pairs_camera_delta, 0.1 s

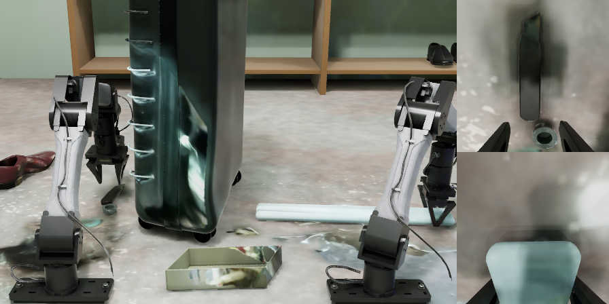R 530 165 1496, -1 95 32, -8 32 -94, 69. L -327 75 1603, 2 90 43, 99 3 -12, 53. Camera 663, 0 -94 -33

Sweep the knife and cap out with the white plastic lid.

R: position x=-1 y=-1 z=+0 rotation rx=+0.3 ry=+0.0 rz=-0.3 grip=-5 | L: position x=+0 y=+0 z=+0 grip=-1
